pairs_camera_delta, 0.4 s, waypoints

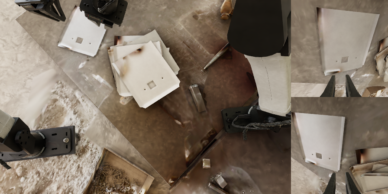R -123 -211 493, -28 12 95, 93 28 24, 16. L -255 -236 504, 31 31 90, 91 16 -38, 17. Camera 516, -1 -21 -98

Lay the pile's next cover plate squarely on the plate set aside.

R: position x=+117 y=+53 z=-25 rotation rx=-1.8 ry=-4.0 rz=-27.7 grip=-1 | L: position x=+102 y=+106 z=-41 rotation rx=+1.4 ry=-7.9 rz=-27.8 grip=-1
